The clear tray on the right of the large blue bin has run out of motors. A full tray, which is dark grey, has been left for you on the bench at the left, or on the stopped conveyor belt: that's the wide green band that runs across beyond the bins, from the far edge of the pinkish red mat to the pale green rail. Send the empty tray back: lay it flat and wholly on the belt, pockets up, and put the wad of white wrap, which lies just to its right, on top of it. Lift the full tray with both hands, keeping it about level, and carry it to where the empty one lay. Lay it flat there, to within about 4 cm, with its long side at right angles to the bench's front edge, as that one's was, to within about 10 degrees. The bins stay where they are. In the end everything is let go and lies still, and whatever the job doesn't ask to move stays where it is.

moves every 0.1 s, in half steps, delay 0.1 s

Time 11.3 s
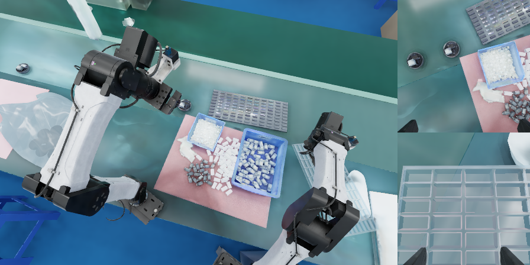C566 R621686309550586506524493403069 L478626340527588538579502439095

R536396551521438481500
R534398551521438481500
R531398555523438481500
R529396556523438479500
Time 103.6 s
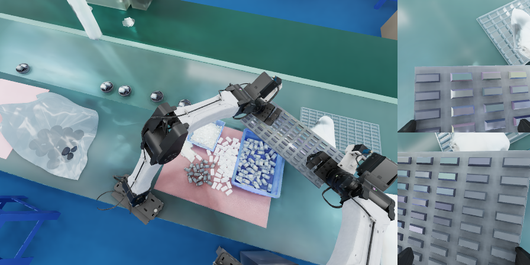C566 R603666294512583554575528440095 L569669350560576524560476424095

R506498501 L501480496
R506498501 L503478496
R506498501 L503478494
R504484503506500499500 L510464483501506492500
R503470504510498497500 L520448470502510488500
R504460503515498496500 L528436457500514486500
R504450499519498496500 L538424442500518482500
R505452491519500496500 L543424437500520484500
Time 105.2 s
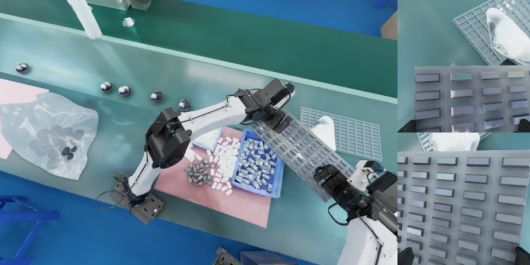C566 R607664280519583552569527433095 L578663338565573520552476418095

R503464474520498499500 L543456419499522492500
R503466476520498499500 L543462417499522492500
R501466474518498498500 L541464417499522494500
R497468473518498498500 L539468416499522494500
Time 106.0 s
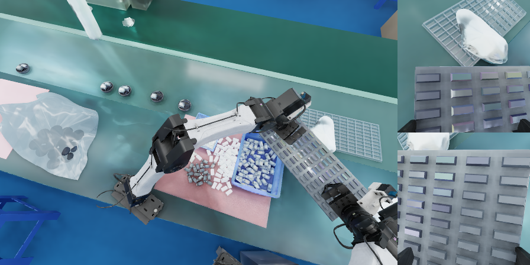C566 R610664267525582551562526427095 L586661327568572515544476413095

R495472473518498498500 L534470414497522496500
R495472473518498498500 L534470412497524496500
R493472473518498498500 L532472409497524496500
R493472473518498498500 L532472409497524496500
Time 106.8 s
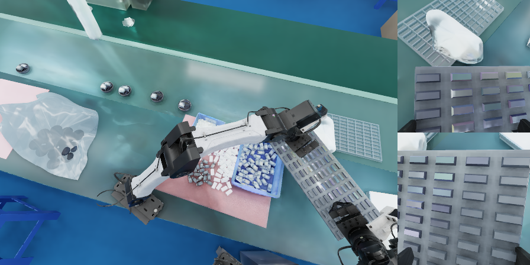C566 R613663252532581549555526421095 L594660315570571508535476409095

R491478473516498500500 L528474407497526496500
R489478472516500500500 L527474405497526496500
R488480472516500500500 L527474405497526496500
R486482472516500500500 L523474404495526495500
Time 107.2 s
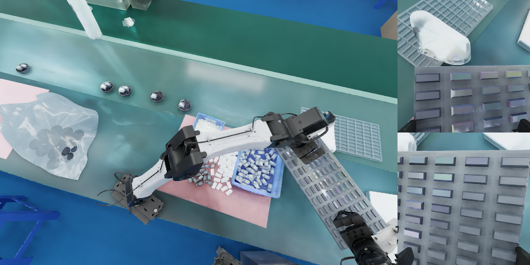C566 R614663246535581548552526418095 L597659310571570506530477408095

R486482472516498500500 L523474404495526495500
R485484478516498500500 L520474408494526497500
R486484482516498500500 L518476412494524497500
R485484490516496500500 L513476419494524497500
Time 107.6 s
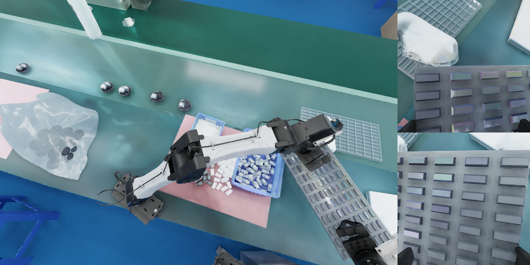C566 R614663240538580546548526416095 L601659304571570503526477406095

R484484496516494500500 L508476422494522497500
R484484502516492500500 L505476428494520497500
R483482508516492500500 L503476434492520497500
R485482510516492502500 L502474436492520497500
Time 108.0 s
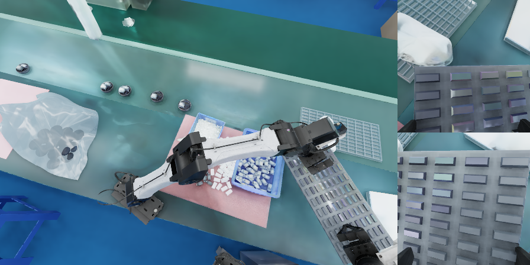C566 R614664238539580546547526416095 L601659302571570502525478406095

R484482512516492502500 L502474438492518497500
R484486512514492502500 L499484445494516499500
R484490514514492504500 L498490451494514499500
R484492514514490504500 L496496457494514501500
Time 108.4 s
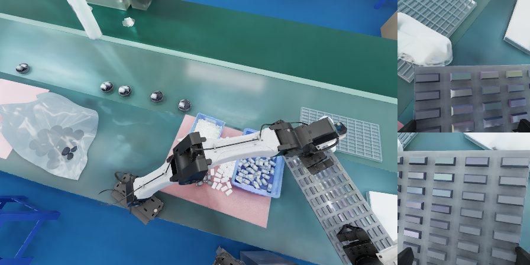C566 R614664238539580546548525416095 L601660302571570502525478406095

R486494514513490506500 L495502461496512503500
R486494514513490506500 L495502461496512503500
R486496516513490506500 L493506463496512503500
R486498516513492508500 L492508467495510505500
R486500516513492508500 L490510470495508505500
R486502518513492508500 L489510474495508505500
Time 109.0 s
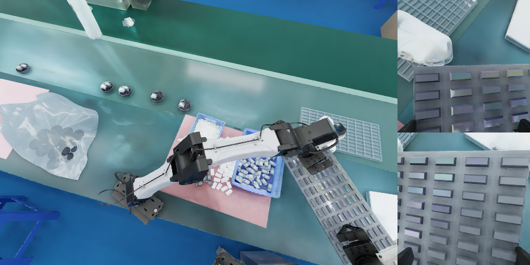C566 R614664238539580546548525416095 L601661302570571502525478406095

R486502518513492508500 L489508474495508505500
R486502516513492508500 L491504475496508503500
R486502514513492508500 L493500473496508501500
R486500514513492508500 L494500471496508501500
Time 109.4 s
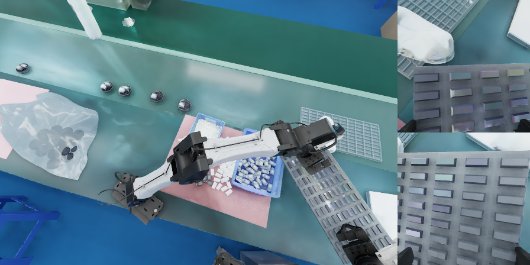C566 R614664239538580546548525416095 L601662303569572502526478406095

R486500514513492508500 L496496471496508501500
R486500514513492508500 L497490473496508499500
R486500514513492508500 L497488473496508499500
R486500514513492508500 L497488473496508499500
R486500514513492508500 L497486473496508499500
R486500514513492508500 L497486473496508499500
R486498514513492508500 L498486471496508499500
R486498514513492508500 L497486473496508499500
R486498514513492508500 L497484473496508497500
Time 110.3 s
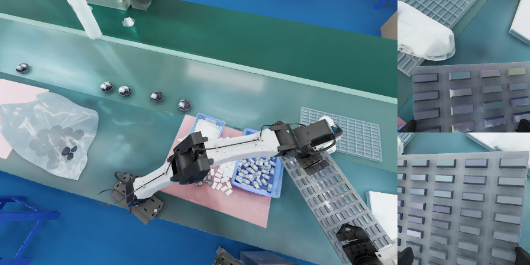C566 R614664239538580546548526416095 L600664302568573502526478406095

R486498514513492508500 L497484473496508497500
R486492512513492506500 L503472462497512496500
R487486510516494502500 L507460450495514491500
R487482504516494500500 L510452437495518489500
R488478498518496498500 L516444423494520487500
R489480491516496498500 L519446414496522487500
R492484485516498498500 L522448408495524489500
R490490483516498500500 L521460404495524491500
R488496480516498502500 L519470404495524493500
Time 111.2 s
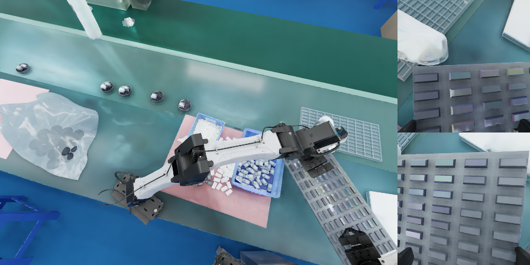C566 R615663235541579546546525415095 L603661299571571500523478405095

R487498478516498500500 L515480399495524495500
R491496477514498498500 L517480397495524495500
R493494475515498496500 L517480397495524495500
R495492475515498494500 L517478397495526495500
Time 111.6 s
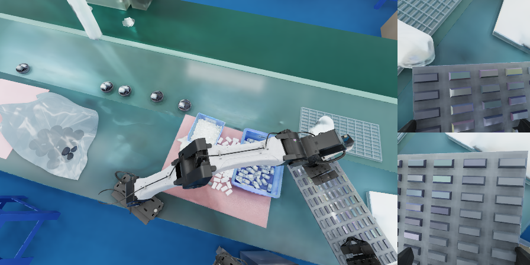C566 R616665228543579543542524413095 L605662292571571498519478404095

R493492477515498494500 L516480397495526495500
R491496477515500494500 L516482397495526495500
R489500476515502496500 L513486399494528497500
R485504476512504498500 L513488399495528495500
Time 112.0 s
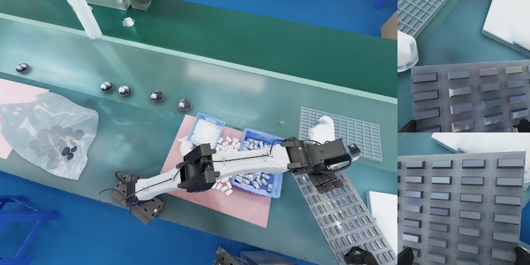C566 R618667222548578541539523411095 L609664286571571495514478403095

R483508478512506500500 L515490401493530495500
R481514477512508500500 L514490405493530493500
R478520487512508502500 L519490418493532489500
R475524493510508501500 L518490428494532487500
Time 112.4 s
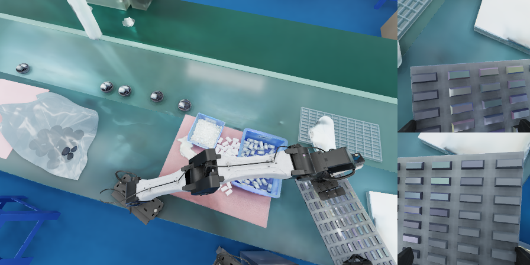C566 R617670217551577538534522409095 L611668282570571492510479403095

R471526504510510503500 L518492440492532487500
R469528508510512503500 L519494448492532487500
R466534510509514505500 L515502449489534489500
R466538512507516505500 L513504449491534491500
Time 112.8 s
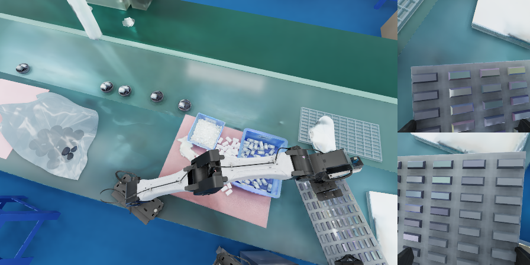C566 R613676218553577536529523407095 L613674283570571489505481402095

R468536512507518505500 L509502449491536491500
R470534510506520503500 L507500446491536491500
R474528511506522501500 L503496446491538491500
R478526511506522499500 L501496446491538491500
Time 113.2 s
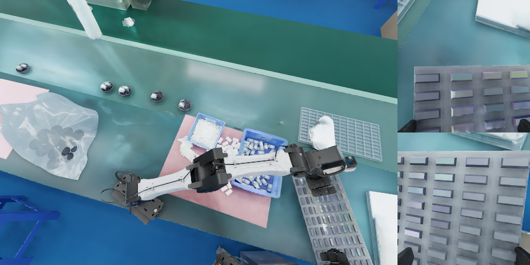C566 R607683221552579533522524406095 L614679285570570487499482402095

R482522512506522499500 L499498447491536493500
R488518513504522497500 L495506447488536496500
R494510511503522492500 L489516448488534500500
R503500510504522488500 L482522451489534505500
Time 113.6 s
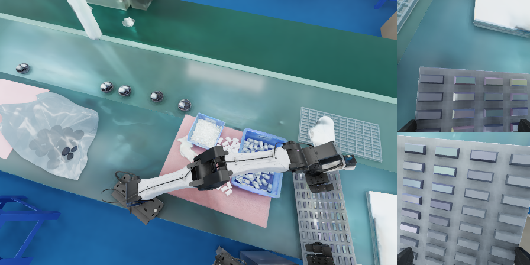C566 R599692225549583528514525404095 L616681288572567483491484402095

R511492508504522484500 L480520451489532507500
R511494508504522484500 L480516453489530507500
R513494508504520484500 L480514453489528507500
R517492508506518485500 L478512453489526507500
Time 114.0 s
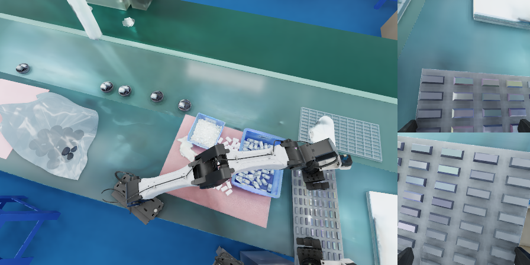C566 R594695227549584525509523403095 L616684289571567480486486402095

R526488505504518484500 L478510455489524507500
R526490505506518485500 L477512457489524509500
R519498509506516489500 L475518460489522509500
R515504510507516491500 L475524462489522511500
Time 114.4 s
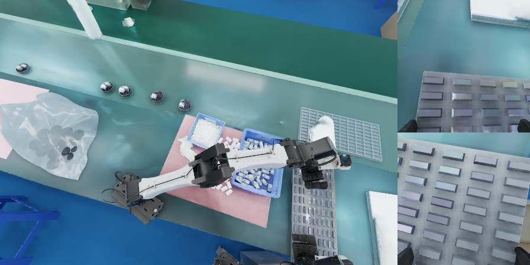C566 R594696229552583520505520402095 L617685289572566477482487403095

R508508513507514495500 L474522466489522511500
R504514515508514499500 L474520466491522511500
R502516518510512499500 L474514468491522509500
R497516522512512502500 L476506471491522509500
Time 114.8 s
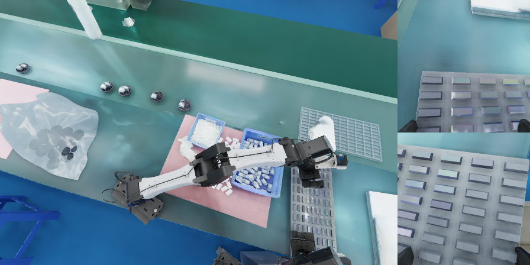C566 R594697230556582515501518402095 L616689291571566476479487403095

R495514520512508502500 L473508472491518511500
R496514514512506504500 L472510470490514513500
R499512508512506504500 L470508466490514513500
R497514506511504506500 L470512466490512515500
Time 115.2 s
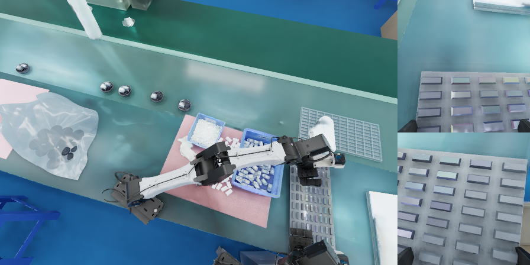C566 R594697231557581514500517402095 L616689292570567475478487403095

R497514506511504506500 L468518470492510515500
R497514504509504505500 L465522471492510517500
R496514503509502505500 L465526473491508519500
R496514501509504507500 L465518473491508519500
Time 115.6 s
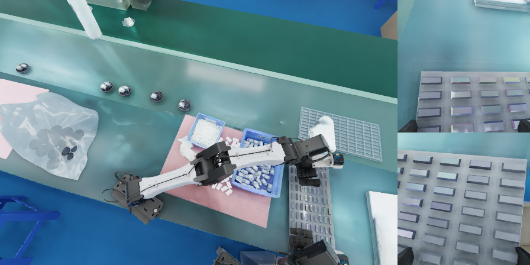C566 R594697231557581514500517402095 L616691292570567475478487403095

R496514501509504507500 L465516471492508517500
R496516501509504507500 L465516471492508517500
R496516503509502507500 L465516471492508517500
R496514503509502507500 L467508472492508517500
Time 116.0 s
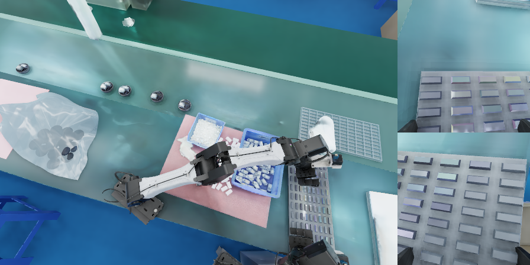C566 R594697231557581515500517402095 L615693293570567475478487403095

R496514501509504505500 L470504470494508517500
R496514501509504507500 L470502470494508517500
R496516501509504507500 L470502470492508517500
R496516501509504507500 L470504470492508515500
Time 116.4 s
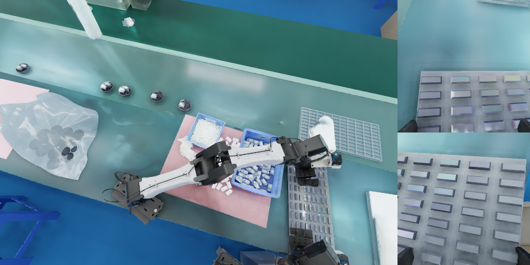C566 R594697231557581515500517402095 L615692293569568475479486403095

R496514501509504507500 L470506470494508515500
R496514501509504507500 L470508470494508515500
R496514501509504507500 L470508470494508515500
R496516501509504507500 L470508470494508515500
R496514501509504507500 L470508470492508515500
R500500500500500500500 L500500500500500500500
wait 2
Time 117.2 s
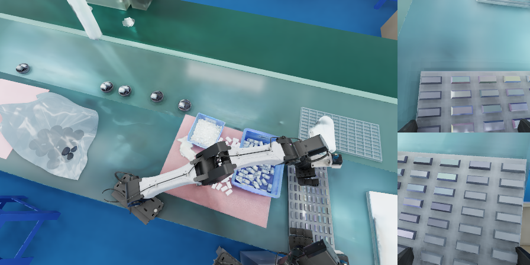C566 R593697232557581515502516401095 L616692293571566475478487403095

R503502494 L492502497
R503502494504506503500 L488500496499500506500
R503502494502506502500 L488500496499500506500
R503502494502506502500 L485510494499500510500
R505502493 L481522493498500514500
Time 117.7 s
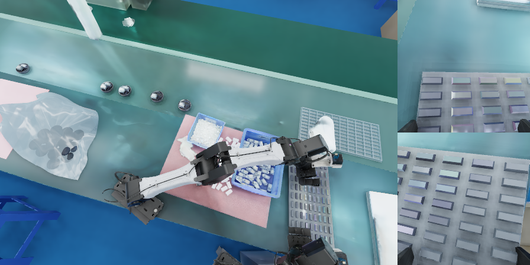C566 R593697232556581514503516401095 L616692293571566476478488403095

R505502493504506503500 L477530493496500516500
R505502493504506503500 L473540492495500520500
R505502493504506503500 L467550492495500522500
R505502493504506503500 L463558489495500526500
R505502493504506503500 L461562491495500526500
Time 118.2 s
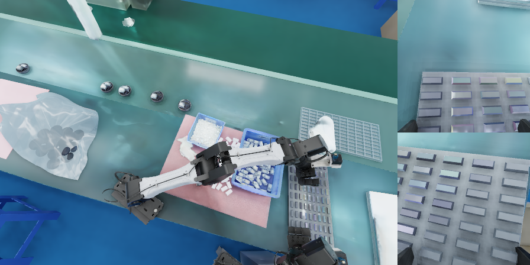C566 R593697232556581515503516401095 L616694293570567476479487403095

R505502493504506503500 L459562493494500528500
R506502487508508503500 L461560503497498526500
R504502482510510503500 L460562515501494526500
R505502478512510504500 L460562527503490527500
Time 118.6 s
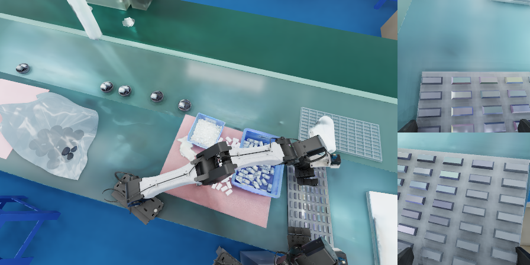C566 R593697232556581516503517402095 L616694293570567476479487403095

R504502472512512504500 L461562537505488527500
R504504470510512503500 L461546537505488527500
R504506466508514503500 L461530537503488527500
R504508466504514503500 L457500535505488525500
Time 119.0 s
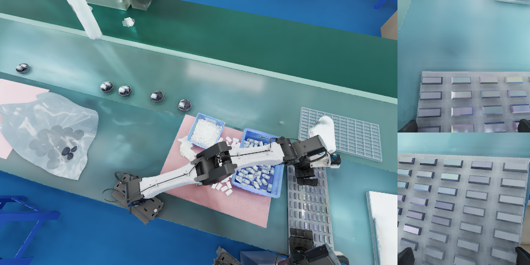C566 R593696232555580522502525403095 L615694293569568476479487403095

R504510468500514502500 L455472534503488523500
R504512468496514501500 L455446532503488521500
R504512468496514501500 L445420533506486519500
R504512466496514501500 L443396531509484511500
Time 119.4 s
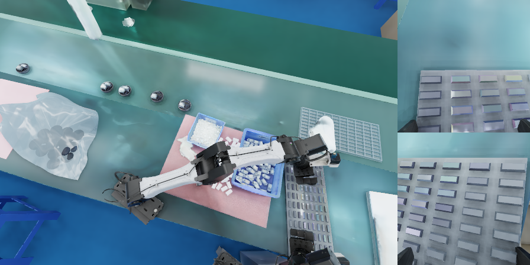C566 R593696232555580524502527404095 L612693294565573477482485403095

R504512466494514501500 L444376529511482506500
R504512468494512501500 L442360529512480500500
R504514466492514503500 L445364547518474498500
R502514468492512503500 L437400579520466503500
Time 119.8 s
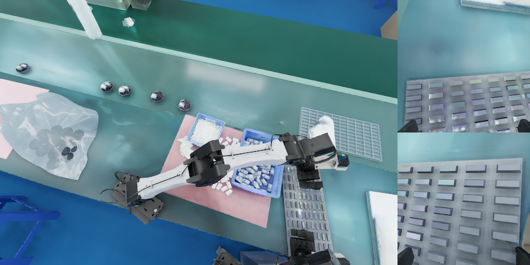C566 R593695232555579526502530405095 L607673284566571474478485404095

R500514470490512503500 L430430602521460509500
R498514471488510502500 L423448611522456515500
R495514473487510504500 L423444611524454513500
R495514475487508504500 L415438612526454516500
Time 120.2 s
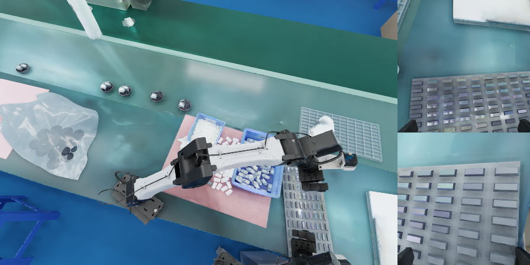C566 R594695231556579525501530405095 L601661285568570478482487402095

R495512479489508505500 L405436613524456519500
R494510483494506503500 L401438610523458521500
R493508489496504503500 L393450611521458525500
R493508493 L388458612520460529500
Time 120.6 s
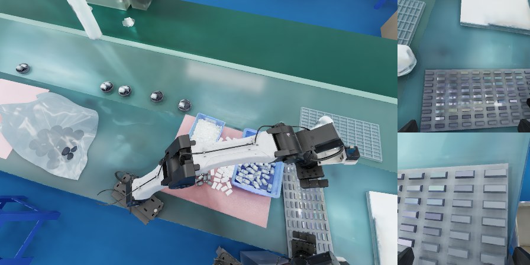C566 R594696229557579521498527404094 L593649286568572484487490401095

R493508495 L407476613519462527500
R492508497 L409478611519462527500
R492506497 L421484607519464523500
R492506497 L416478604519466523500
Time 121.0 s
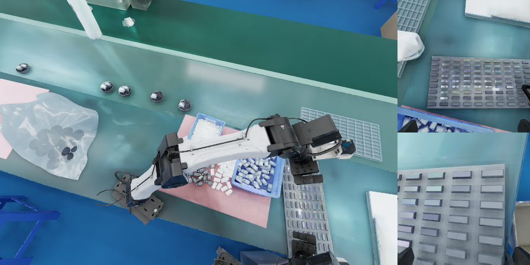C566 R594696229557579521498527404094 L584645288562577487492490401095

R492506497 L416470602519466521500
R492508497 L418464604522466519500
R494506497 L422468603522468519500
R494506499 L424476599522468519500
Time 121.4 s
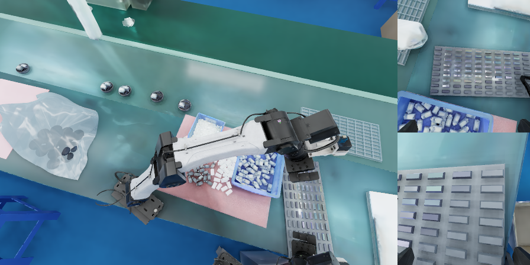C566 R594696229557579521498527404094 L580641290560579488494490401095

R494506499 L429482598520470519500
R496506499 L431488596520470519500
R496504499 L433484596520470517500
R496504499 L435486596520470517500
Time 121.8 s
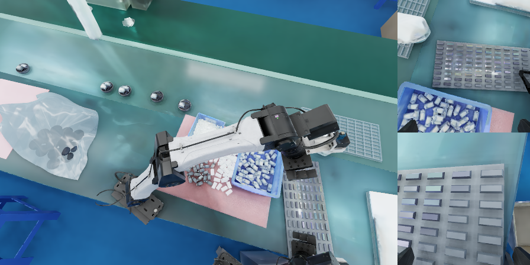C566 R594696229558579521498527404094 L577639291558581489495489401095

R496504499 L435484594522470515500
R496504499 L441486593522472513500
R496502499 L445488594522472513500
R496502499 L450492592521472513500
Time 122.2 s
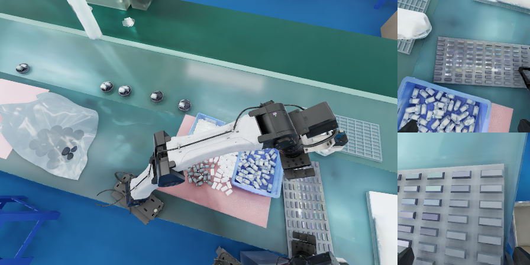C566 R594696229558579521498527404094 L575638291556582489496489401095

R496502499 L452492592521472513500
R498504500 L452496592521472513500
R498504500 L454498593521472513500
R498502500 L459500583521476511500
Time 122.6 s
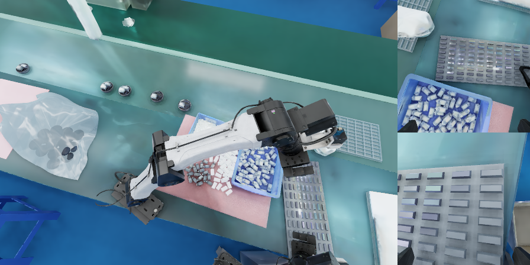C566 R594696229558579521498527404094 L572638297555583494502491400095

L468498558519482509500
L481498534515488506500
L491506519511494506500
L498512514507496505500
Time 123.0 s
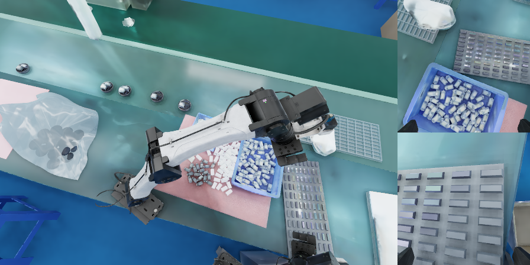C566 R594696229558579521498527404094 L569636302554584502508497400095

L501512508506498503500
L504512503
L504508501
L506498499
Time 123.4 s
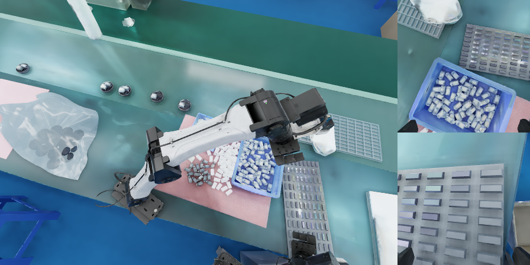C566 R594696229558579521498527404094 L568638303551586504509499400095

R498502500 L508494499
L506496497
L504496497
hold
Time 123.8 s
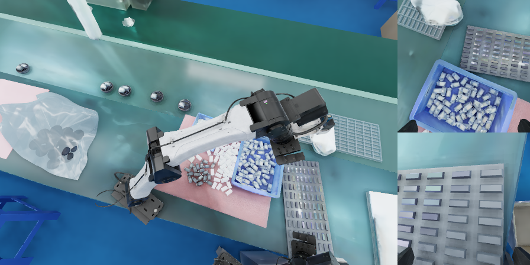C566 R594696229558579521498527404094 L569638303552585504509499400095

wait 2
R498496500
R500490498
R500490500
R501488506
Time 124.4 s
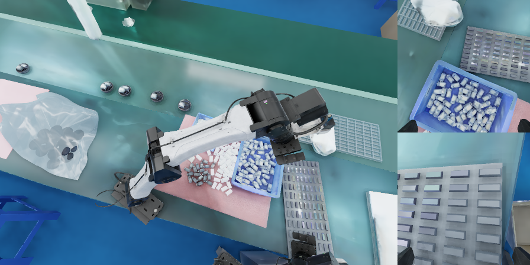C566 R594696228557580520497526403094 L569638303552585504509499400095

R504490515
R508490519
R509490521
R509490527
